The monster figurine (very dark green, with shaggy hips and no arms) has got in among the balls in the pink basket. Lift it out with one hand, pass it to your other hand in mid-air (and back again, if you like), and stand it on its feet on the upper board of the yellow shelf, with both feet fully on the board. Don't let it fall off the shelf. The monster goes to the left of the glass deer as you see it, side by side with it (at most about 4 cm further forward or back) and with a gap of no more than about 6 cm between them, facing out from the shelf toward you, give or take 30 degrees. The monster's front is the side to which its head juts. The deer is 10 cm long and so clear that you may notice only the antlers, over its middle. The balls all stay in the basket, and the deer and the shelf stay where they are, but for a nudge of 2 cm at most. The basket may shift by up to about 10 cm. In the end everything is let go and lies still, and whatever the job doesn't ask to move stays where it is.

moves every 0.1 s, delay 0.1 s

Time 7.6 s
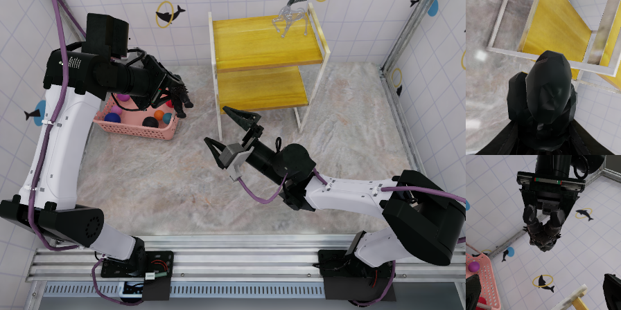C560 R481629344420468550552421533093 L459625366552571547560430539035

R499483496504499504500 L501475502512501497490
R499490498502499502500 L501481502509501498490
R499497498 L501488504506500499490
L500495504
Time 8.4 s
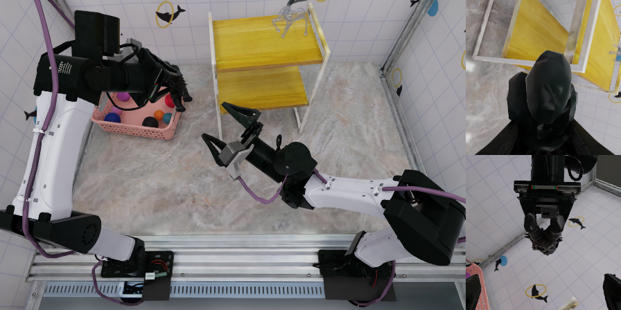C560 R480625343420462547555422530093 L460618367554564554558425531035

R490498508497502499500
R479496515494504499500
R470492520493505499500
R467498525491506498500
R472504527491506497500
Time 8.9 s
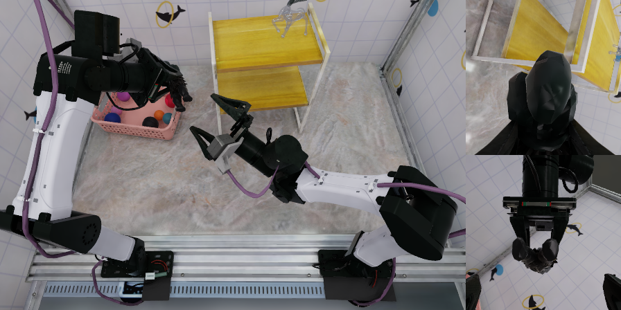C560 R475618343421460546557423530093 L460618367554564554558425531035

R476507526491506496500
R481509524492505496500 L500502501
R484509521493504496500 L500502501
R485510520494503497500 L500502501
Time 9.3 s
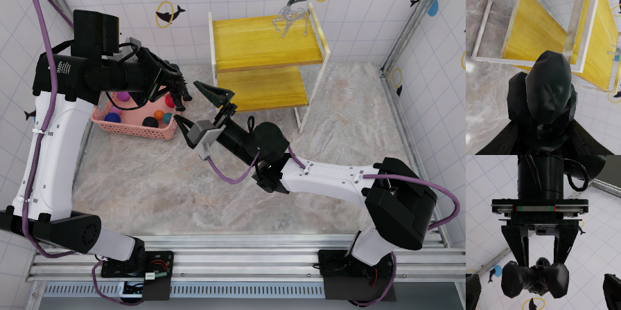C560 R466614349422461549557424530093 L460617367554564555558424531035

R485510519494503497500 L500503501
R487507517496502498500 L500504501
R489504513497502499500 L499503500
R493505511497502499500 L500503500
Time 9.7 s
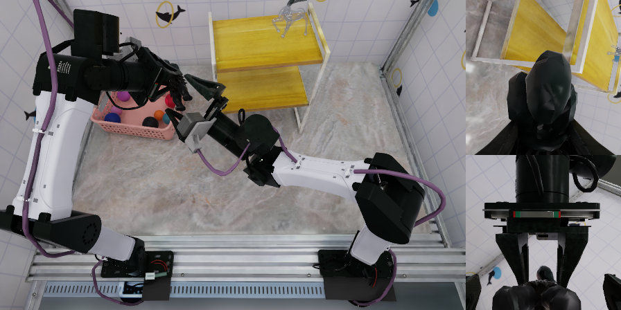C560 R461612352422461549557424530093 L460617367554564555558424531035

R496508509497502498500 L500502499
R497512508496502498500 L500502499
R497514508496502497500 L499502499
R497514508496502497500
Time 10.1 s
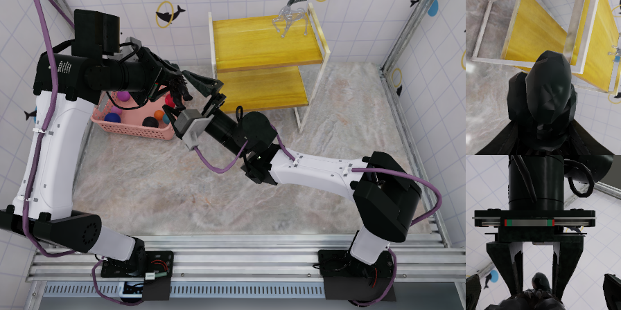C560 R461610352423460549558424530093 L460617367554564555558425531035

R497514508496502497500 L499502499
R498512508497502498500
R499508506497501499500
R501503505
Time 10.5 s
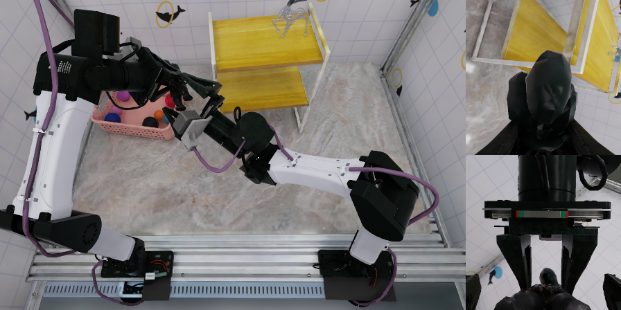C560 R459613353422463550556423531093 L460617367554564555558425531035

R502500503
R502498501
R501498500
hold
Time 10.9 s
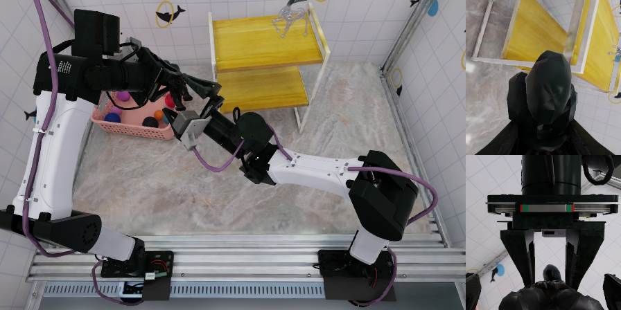C560 R459614354422464551556424532093 L460617367554564555558425531035

R501498500
hold
hold
hold
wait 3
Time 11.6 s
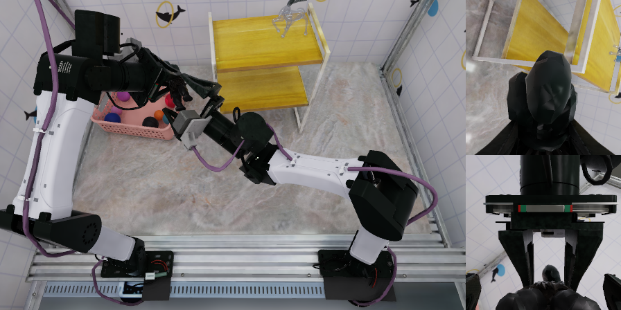C560 R459614354422464551556424533093 L460618367554564554558425531035

hold
hold
R501498499501500500460
R501498500501500500460
R501499499501500500460
